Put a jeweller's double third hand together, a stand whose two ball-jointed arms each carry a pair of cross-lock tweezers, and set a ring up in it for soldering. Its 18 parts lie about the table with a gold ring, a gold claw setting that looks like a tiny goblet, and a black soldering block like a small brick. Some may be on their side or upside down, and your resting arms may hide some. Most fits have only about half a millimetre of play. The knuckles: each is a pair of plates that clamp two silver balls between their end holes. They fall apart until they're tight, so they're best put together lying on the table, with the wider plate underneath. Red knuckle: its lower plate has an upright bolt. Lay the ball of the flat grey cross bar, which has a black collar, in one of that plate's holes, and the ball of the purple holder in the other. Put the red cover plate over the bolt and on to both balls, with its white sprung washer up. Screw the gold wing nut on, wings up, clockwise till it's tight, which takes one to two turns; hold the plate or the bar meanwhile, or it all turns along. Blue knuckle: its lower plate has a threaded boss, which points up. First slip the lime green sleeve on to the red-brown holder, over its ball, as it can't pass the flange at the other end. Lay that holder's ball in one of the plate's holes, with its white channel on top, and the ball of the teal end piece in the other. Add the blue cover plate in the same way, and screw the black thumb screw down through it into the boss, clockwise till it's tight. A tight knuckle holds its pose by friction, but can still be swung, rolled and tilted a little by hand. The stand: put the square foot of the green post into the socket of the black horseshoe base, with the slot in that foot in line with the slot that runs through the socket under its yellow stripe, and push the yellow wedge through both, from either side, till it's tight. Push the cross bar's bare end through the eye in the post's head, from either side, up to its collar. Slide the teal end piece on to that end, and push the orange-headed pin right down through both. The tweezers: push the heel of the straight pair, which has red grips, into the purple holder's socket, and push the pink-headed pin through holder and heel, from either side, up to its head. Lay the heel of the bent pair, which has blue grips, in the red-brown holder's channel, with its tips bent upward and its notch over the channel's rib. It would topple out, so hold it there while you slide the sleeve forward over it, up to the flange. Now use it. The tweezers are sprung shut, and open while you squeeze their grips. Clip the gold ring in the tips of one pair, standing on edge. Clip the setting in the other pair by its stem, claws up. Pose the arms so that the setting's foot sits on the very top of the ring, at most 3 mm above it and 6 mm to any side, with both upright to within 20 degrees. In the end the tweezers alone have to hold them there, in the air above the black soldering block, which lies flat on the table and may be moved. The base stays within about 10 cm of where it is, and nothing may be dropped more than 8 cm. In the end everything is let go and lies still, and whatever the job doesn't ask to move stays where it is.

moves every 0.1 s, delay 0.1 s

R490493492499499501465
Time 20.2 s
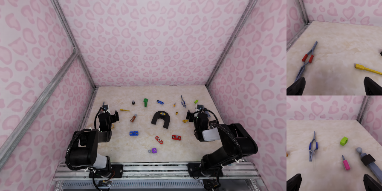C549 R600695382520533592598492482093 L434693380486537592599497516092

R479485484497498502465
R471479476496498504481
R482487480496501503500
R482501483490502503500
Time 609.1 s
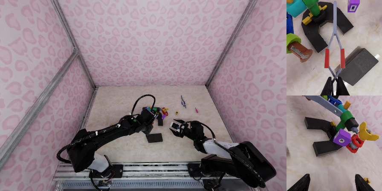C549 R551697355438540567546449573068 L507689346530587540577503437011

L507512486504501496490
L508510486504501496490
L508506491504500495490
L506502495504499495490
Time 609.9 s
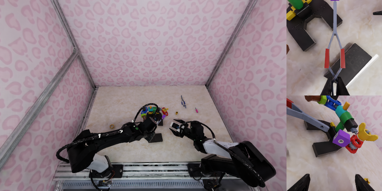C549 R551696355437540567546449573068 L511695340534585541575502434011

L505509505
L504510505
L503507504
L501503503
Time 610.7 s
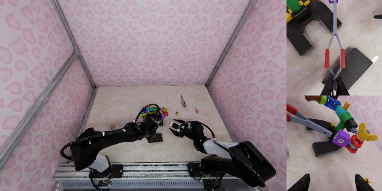C549 R551697355438540567546449573068 L513697341535584542575502434011

L499502501
hold
hold
hold
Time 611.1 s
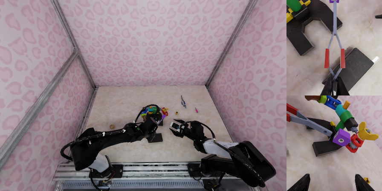C549 R551697355438540567546449573068 L513698341535584542575502434011

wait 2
L499498501
L499497502499499500490
L501496504
L503496506
L504496505
L506496506
L506496506
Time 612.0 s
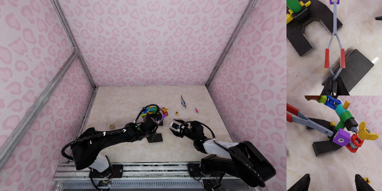C549 R551697355438540567546449573068 L514698342535584543575502434011

L506495507
L506495508
L504496507
L503496506
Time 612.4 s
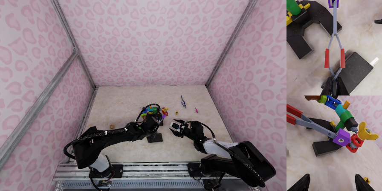C549 R551697355438540567546449573068 L515697343535584543575502434011

L502496505
L502496504
L502496504
L502496504
L502496504
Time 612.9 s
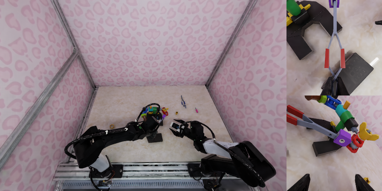C549 R551697355438540567546449573068 L515697343534584542576502435011

L501497502
L501498501
L501498501
L501498501
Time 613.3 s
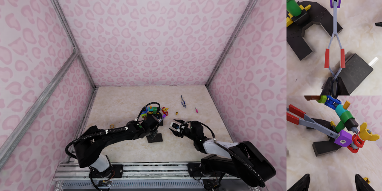C549 R551697355438540567546449573068 L515697344534584542576502435011

L501499501
L501499501
L501499501
hold
L501499501
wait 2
L503498500
L505497499500498499490
L506496499
L507495500500496499490
L506496501501496499490
L505496502501496499490
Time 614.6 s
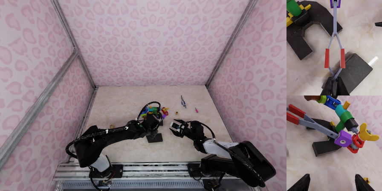C549 R551697355438540567546449573068 L516696344533585541576502435011

L505497502502497499490
L505497502502497498490
L505497502502497498490
L504497502502498498490
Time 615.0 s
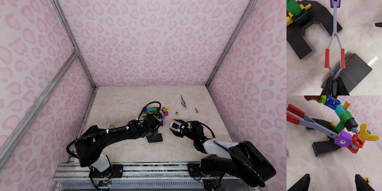C549 R551697355438540567546449573068 L516696343532585541577502436011

L504497503502498498490
L503497503
L503497503
L503497503
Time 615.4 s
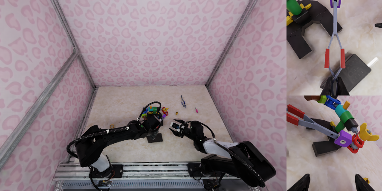C549 R551697355438540567546449573068 L516696343532585542578502437011

L503497503
L502497503
L502497503
L502497503
L502497503
L502497503
L502498502
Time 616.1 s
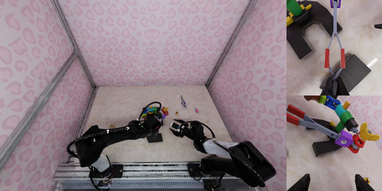C549 R551697355438540567546449573068 L517696343532585542578502437011

L502498501
L502498501
L501498501
L501499501
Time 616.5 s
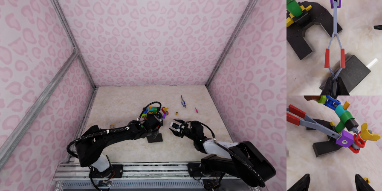C549 R551697355438540567546449573068 L517696344532585542578501437011

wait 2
L502498501500499500490
L503497501499498499490
L504496501499497499490
L505496501498496499490
L502497500498497500490
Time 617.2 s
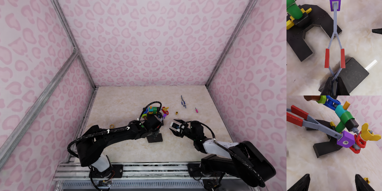C549 R551697355438540567546449573068 L518695344533584543579501438011

L499499498497498501490
L496500495497499501490
L496500495497499502490
L495501495497499502490
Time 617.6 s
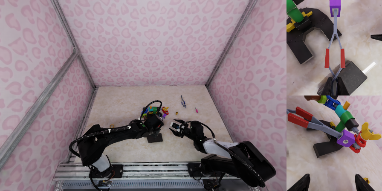C549 R551697355438540567546449573068 L520694345534583544580499440011

L495501495497499502490
L495502494497500502490
L495502495498500503490
L495503495498500502490
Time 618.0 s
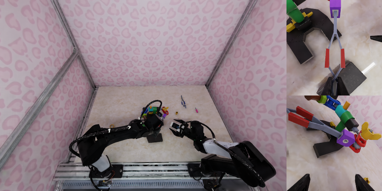C549 R551697355438540567546449573068 L520694345534583544580499440011

L495503495498500502490
L495504495
L495503495
L495503496
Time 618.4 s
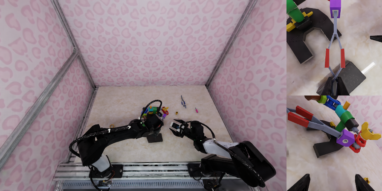C549 R551697355438540567546449573068 L520694345534583544581499441011

L495503496
L496503497
L496503497
L497503498
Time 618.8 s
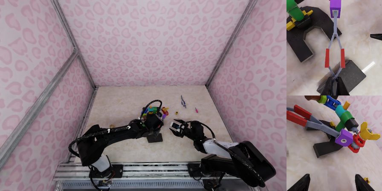C549 R551697355438540567546449573068 L519694345533584543581499441011

L497503498
R499479504498497498468 L498503498
R498458508495494497468 L498503498
R496449514491488495482 L498503498
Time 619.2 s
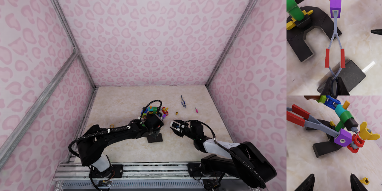C549 R551693357438540567546449573046 L519694345533584543581499441011

R495463511483483493500 L498503498
R495497504473479489500 L498503499
R494513499469477488500 L498503499
R493515496471476490500 L499503499
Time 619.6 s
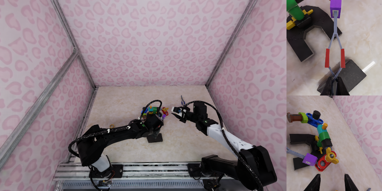C549 R550674369434547559535451579037 L519694345533584543581499441011

R492510495473476491500 L499503499
R493509495474476492500 L499502499
R493508495475476493500 L499502499
R495510494475477494500 L499502499
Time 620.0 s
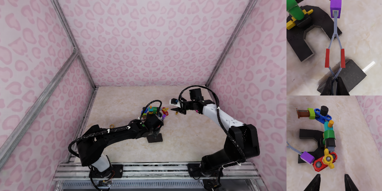C549 R549673378430563534514466593037 L519694345533584543581499441010

R496511490476479494500 L499502499
R497510484478482496500 L499502499
R498510480480485497500 L499502499
R498510479482488498500 L499502499
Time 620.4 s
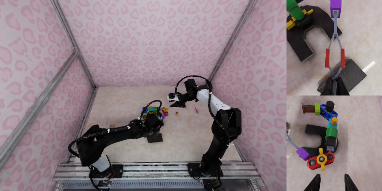C549 R548675384432572512496479598037 L519694345533584543581499441010

R498510482484490499500 L499502499
R497509484485492500500 L499502499
R497508486486492500500 L499502499
R497507488487493500500
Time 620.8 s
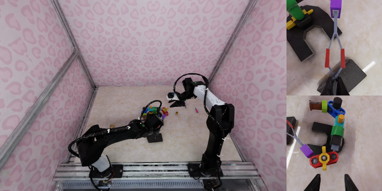C549 R547677384434575500487488598037 L519694345533584543581499441010

R497506487488494500500
R497505484489495500500
R498504483490497501500
R499502484491498501500
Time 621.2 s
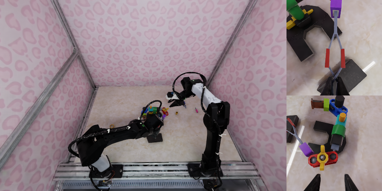C549 R547678385434575495483492598037 L519694344533584543580499441010

R499503485491498501500
R498502486492498501500
R498503486492499501500
R498502488493499501500
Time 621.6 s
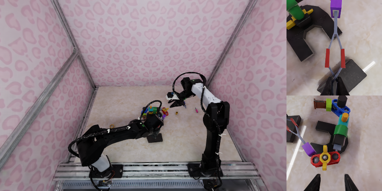C549 R547679384435575492482494598037 L519694344533584543580499441010

R498501491494500501500
R498501493496500501500
R499501497
hold
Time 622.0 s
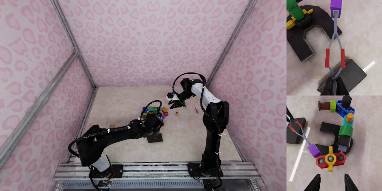C549 R547679382434575489481499598037 L519694344533584543580499441010

hold
hold
R494507497
R490513496
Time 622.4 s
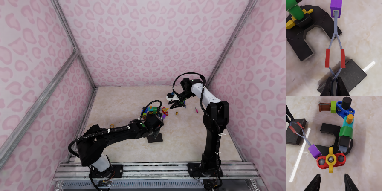C549 R547679381434574488481499598037 L519694344533584543580499441010

R487514496501500501500
R487508500503500501500
R489503504505501502500
R490500505505502501500
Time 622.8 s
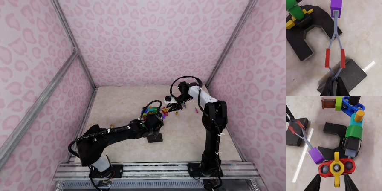C549 R544685379434574484480503598037 L519694344533584543580499441010

R491500504504502501500
R491498504505501501500
R492497504505501501500
R494495504504501501500
